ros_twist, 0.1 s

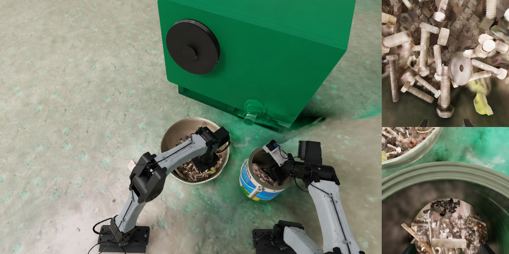R 252 -264 181, 45 40 -80, 64 -76 -2, 58. L 265 -15 94, -7 -3 -100, 52 -86 -1, 31. Camera -81 43 974, 54 1 -84, 2 -100 0

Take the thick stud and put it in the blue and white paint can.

right_twist: {linear: {x: 0.000, y: 0.000, z: 0.000}, angular: {x: 0.00, y: 0.00, z: 0.00}}
right_gripper: {position: 0.059}
left_twist: {linear: {x: -0.010, y: -0.001, z: -0.070}, angular: {x: 0.00, y: 0.00, z: 0.00}}
left_gripper: {position: 0.031}
